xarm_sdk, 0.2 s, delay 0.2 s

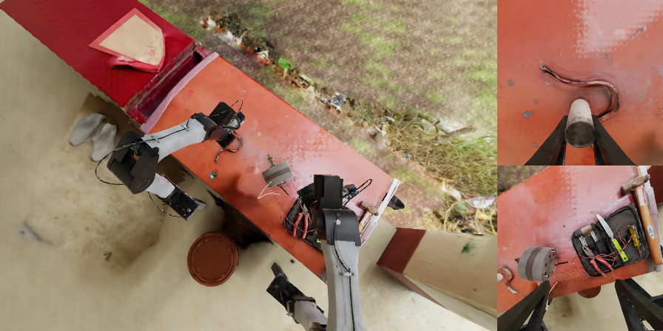R 303 -128 200, 32 -1 -95, -35 -93 -10, 92. L 333 294 50, 30 -2 -95, -17 -98 -3, 33. Camera 124 16 894, 19 15 -97, 63 -78 0
right.set_servo_cartesian([302.8, -128.1, 199.9, -173.8, -17.5, -22.3])
right.set_gripper_position(850)
left.set_servo_cartesian([333.0, 294.2, 49.5, -178.0, -17.6, -10.6])
left.set_gripper_position(301)

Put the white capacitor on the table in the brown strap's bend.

right.set_servo_cartesian([317.6, -83.7, 191.9, -171.0, -17.5, -30.2])
left.set_servo_cartesian([343.1, 294.8, 44.0, -179.1, -17.3, -10.3])
left.set_gripper_position(0)
